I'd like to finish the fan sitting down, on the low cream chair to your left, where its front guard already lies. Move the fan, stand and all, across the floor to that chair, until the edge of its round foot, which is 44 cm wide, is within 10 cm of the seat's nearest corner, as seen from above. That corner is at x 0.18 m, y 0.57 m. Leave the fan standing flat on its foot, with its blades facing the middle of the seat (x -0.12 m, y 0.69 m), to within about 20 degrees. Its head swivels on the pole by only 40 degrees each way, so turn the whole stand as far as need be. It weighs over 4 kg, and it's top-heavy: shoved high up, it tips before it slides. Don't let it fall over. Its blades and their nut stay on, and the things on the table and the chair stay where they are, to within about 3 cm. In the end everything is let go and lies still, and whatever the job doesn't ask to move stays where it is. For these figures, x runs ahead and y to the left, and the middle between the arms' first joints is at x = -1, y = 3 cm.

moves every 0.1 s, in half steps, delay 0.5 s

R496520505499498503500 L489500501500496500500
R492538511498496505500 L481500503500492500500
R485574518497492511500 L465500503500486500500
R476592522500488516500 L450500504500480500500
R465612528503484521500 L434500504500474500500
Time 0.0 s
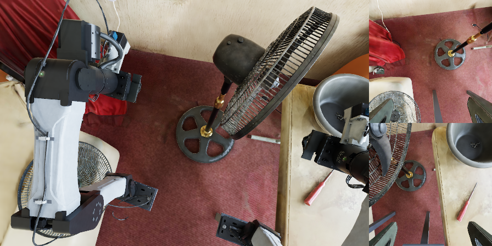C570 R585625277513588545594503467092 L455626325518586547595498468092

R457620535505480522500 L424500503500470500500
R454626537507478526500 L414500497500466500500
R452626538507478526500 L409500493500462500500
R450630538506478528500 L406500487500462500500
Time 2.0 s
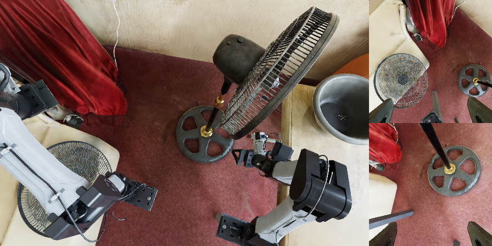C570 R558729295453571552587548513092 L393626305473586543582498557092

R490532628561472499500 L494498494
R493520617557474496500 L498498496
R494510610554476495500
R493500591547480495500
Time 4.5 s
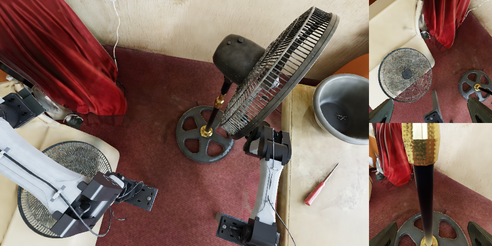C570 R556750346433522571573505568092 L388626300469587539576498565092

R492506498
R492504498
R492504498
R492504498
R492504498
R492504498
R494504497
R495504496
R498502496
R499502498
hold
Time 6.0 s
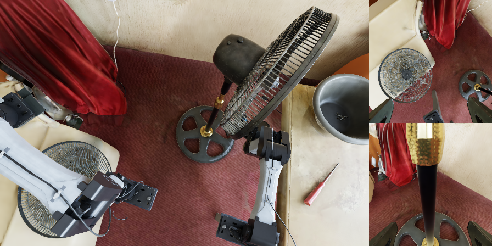C570 R555750345431521569572505569092 L388626300469586540576498565092

R455508529508468510500
R453506526510468510500
R454504520508470510500
R458504514503472510500
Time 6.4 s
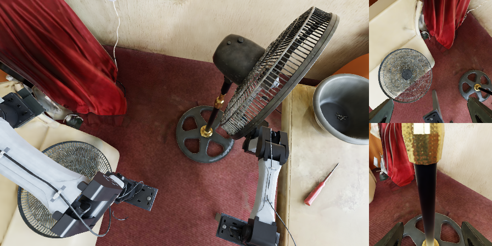C570 R552752350426519565567506574076 L388626300469586540576498565092

R466500509502476508500
R474496507502482508500
R487496500500490504500
R495498498497494504500
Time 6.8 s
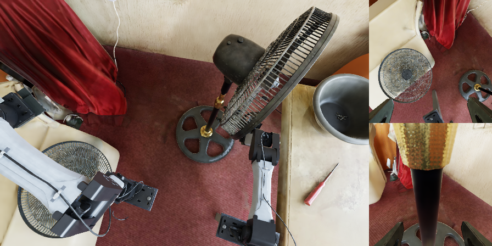C570 R546754356417513554555503583076 L388626300469586540576498565092

hold
hold
hold
hold
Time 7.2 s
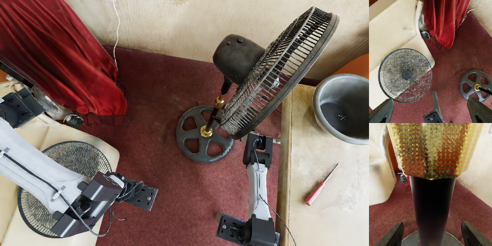C570 R541754358411509545546503589076 L388626300469586540576498565092

hold
R503502501498502501460
R504502503498502501460
R504500503500502500460
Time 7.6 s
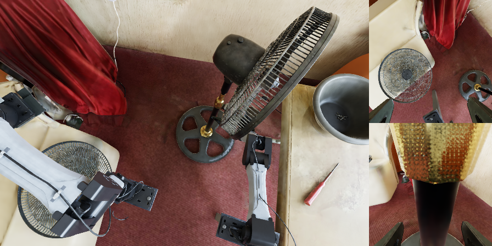C570 R541754358411509544544503590076 L388626300469586540576498565092

R504500503500502500462
R504498503500500500467
R504498503500500500467
R504498503502500499467
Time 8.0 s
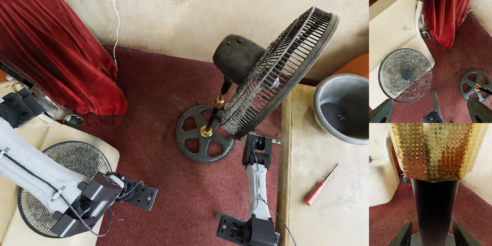C570 R541754357411509544544505590037 L388626300469586540576498565092

R504498503
R504498503
hold
R506472519508502498490
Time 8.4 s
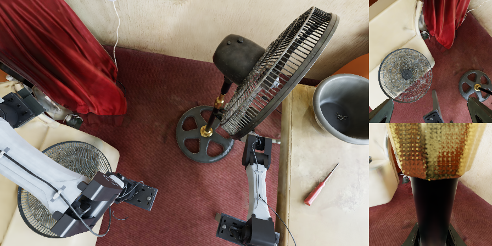C570 R541755358411509544544505590033 L388626300469586540576498565092

R508448539516504496490
R511418558522506495490
R514386576530508493490
R513364591536514492490
R512340605541518491490
R508330612544526492490
R503318619545534494490
R496316623544540497490
R488312625544546497490
R477308629543552499490
R467302632543556499490
R456296633545560503490
R447292632546564505490
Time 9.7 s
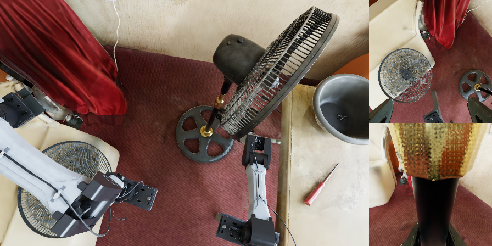C570 R541754358413507549549504587033 L388626300469586540576498565092

R443286629545566507490
R442282623546566509490
R444280615545562512490
R445280608548562513490
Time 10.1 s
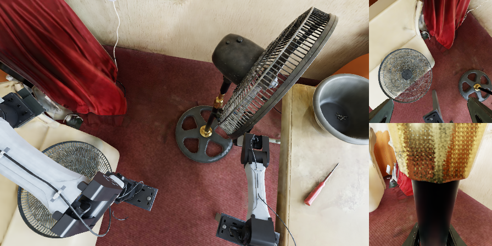C570 R538754358422507562563504578033 L388626300469586540576498565092

R446274602549560514490
R453272594546558518490
R449270587547560520490
R447268582546556522490
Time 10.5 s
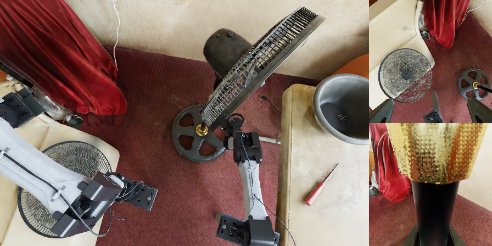C570 R529753361440507580580506560033 L388626300469586540576498565092

R442270577546558525490
R442268573547554527490
R433270566546554530490
R432270562546552530490
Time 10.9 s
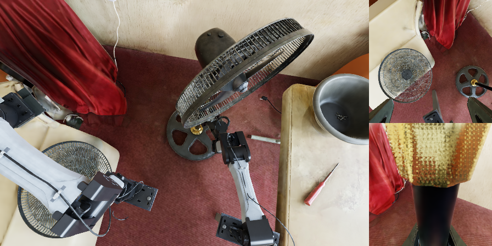C570 R521753362459507591591506540033 L388626300469586540576498565092

R422274558543550533490
R416274555545548532490
R409278550544546535490
R402280546544544535490
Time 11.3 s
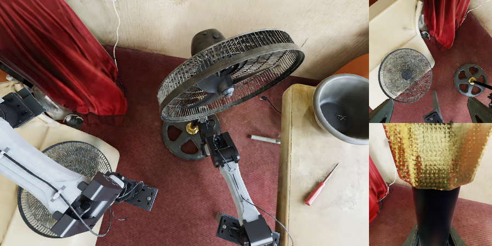C570 R515752361483508598598506516033 L388626300469586540576498565092

R401284540545540537490
R398286535547538536490
R405284538549532532490
R409292538547528536490
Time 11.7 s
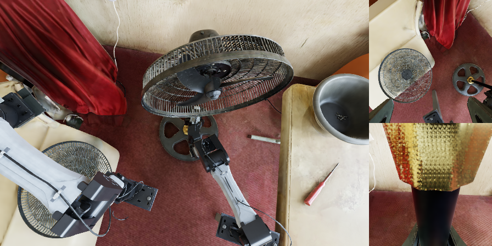C570 R510752360510510599599506489033 L388626300469586540576498565092

R412292539548520533490
R416286550546512530490
R426326547539504526490
R428360539531496519490
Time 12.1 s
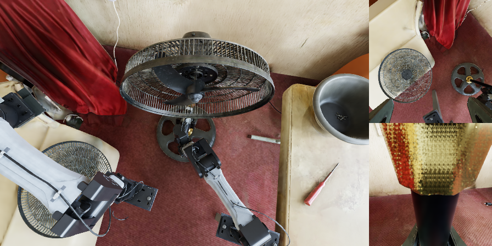C570 R504752357531511594594507468033 L388626300469586540576498565092

R434402534522486511490
R441448521512480505490
R448480510504478500490
R455514497497474495490
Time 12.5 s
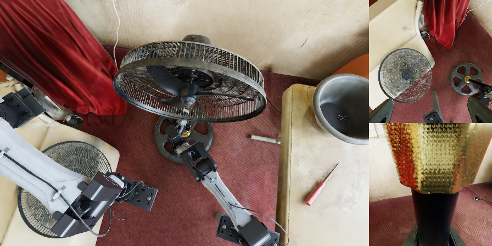C570 R502752354541510591590508458033 L388626300469586540576498565092

R453512498497474495490
R453510498497474495490
R453510498495476496490
R453510498495476496490
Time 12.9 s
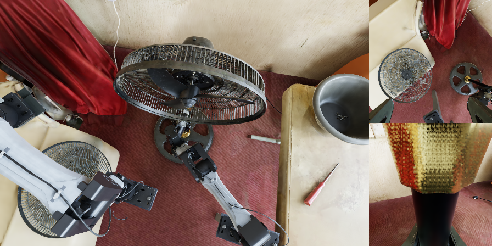C570 R502752354542509590590508457033 L388626300469586540576498565092

R453510498496476497490
R454510500496476497490
R453510498495476496490
R453510498496476497490
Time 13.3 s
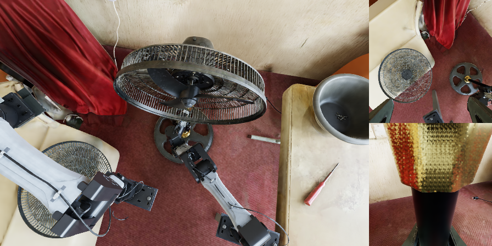C570 R502752354542509591590508458033 L388626300469586540576498565092

R453510498496476497490
R453510498496476497490
R453510498495476496490
R453510498496476497490
R454510500496476497490
R454510500495476496490
R454510500496476497490
R454510500496476497490
R454510500496476497490
R454510500496476497490
R454510500496476497490
R479506500499488498540
R500502500500500500540
R501502497500496500538
R521492500503500501509
R528492501500490500500
R527498499495482496500
R519486506496470497500
R515458524503462501500
R511444533504452503500
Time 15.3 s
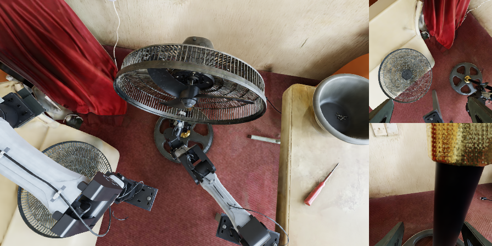C570 R497754353532509594594509467078 L388626300469586540576498565092

R506444536504444500500
R504448532504440500500
R502450529504436500500
R501448527507434501500
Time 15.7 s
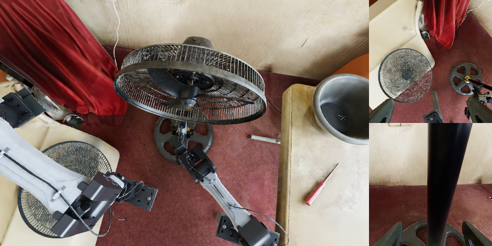C570 R499762347509514599599506490078 L388626300469586540576498565092

R498442530510432501500
R497436531513430502500
R497434531514430501500
R494430535515430503500
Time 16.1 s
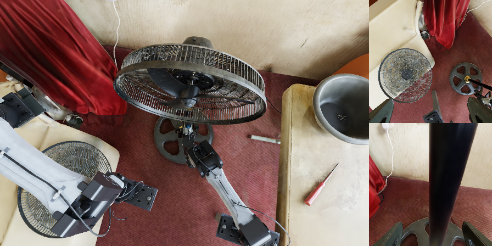C570 R500762347480517597598506519078 L388626300469586540576498565092

R493424538519430506500
R495426532519432506500
R498436522519436506500
R504456511515446503500
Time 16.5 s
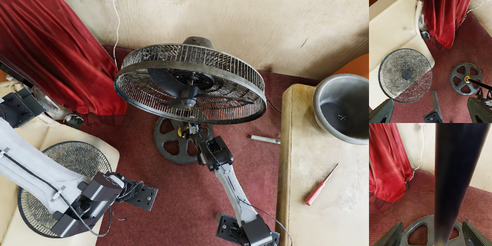C570 R501763347446518582584508554078 L388626300469586540576498565092

R503456514515456506500
R506456519514468504500
R509456525512480505500
R510458526511490503500
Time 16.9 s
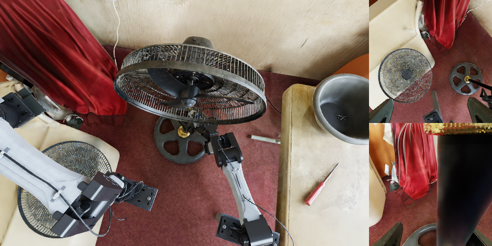C570 R498757351418512556558508581078 L388626300469586540576498565092

R508462527508498502500
R508466527507504501500
R509466529507504501500
R509466529507504501500
